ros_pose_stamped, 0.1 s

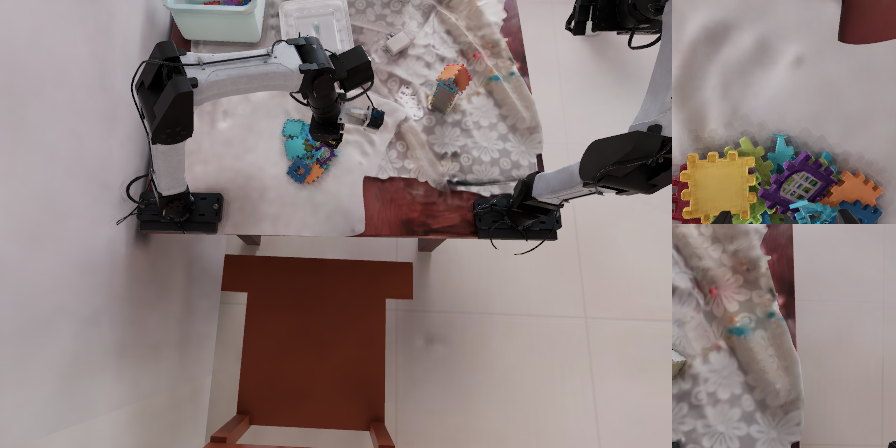R 280 -447 302, 46 -1 -89, 1 -100 2, 95. L 152 33 97, -6 -15 -99, -99 15 3, 48. Camera -272 11 917, 26 2 -97, 3 -100 -1
right_pose: {position: {x: 0.2804, y: -0.4469, z: 0.3022}, orientation: {x: 0.971, y: 0.006, z: 0.239, w: 0.007}}
right_gripper: {position: 0.0946}
left_pose: {position: {x: 0.1522, y: 0.0330, z: 0.0966}, orientation: {x: 0.650, y: -0.755, z: 0.040, w: 0.073}}
left_gripper: {position: 0.0483}

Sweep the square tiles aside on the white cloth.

left_pose: {position: {x: 0.1573, y: -0.0154, z: 0.0571}, orientation: {x: 0.657, y: -0.754, z: -0.007, w: 0.001}}
left_gripper: {position: 0.0476}
